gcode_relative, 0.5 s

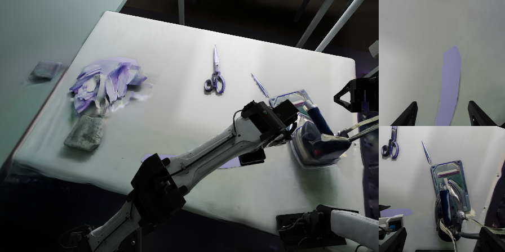R 275 -353 296, 44 2 -90, -1 -100 -3, 95. L 231 -132 83, 5 -10 -99, -100 -7 -4, 65. Camera 68 54 701, 39 -3 -92, -9 -100 0

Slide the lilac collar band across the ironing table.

T2 G91 G1 X-0.5 Y-3.3 Z-2.6 A0.0 B0.1 C-0.5 S64.3
